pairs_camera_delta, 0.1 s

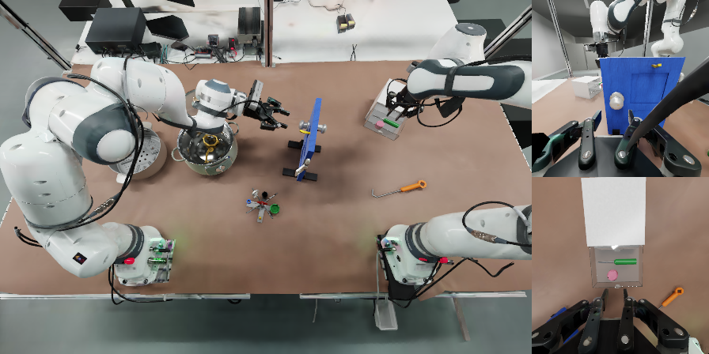R 518 -248 862, 1 35 94, 85 49 -19, 30. L 82 -229 863, 94 28 18, -20 92 -34, 56. Camera 935, -1 -35 -94

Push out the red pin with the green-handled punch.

R: position x=+2 y=+0 z=+2 rotation rx=+0.0 ry=-1.1 rz=-3.0 grip=-1 | L: position x=+0 y=+0 z=+0 grip=+1
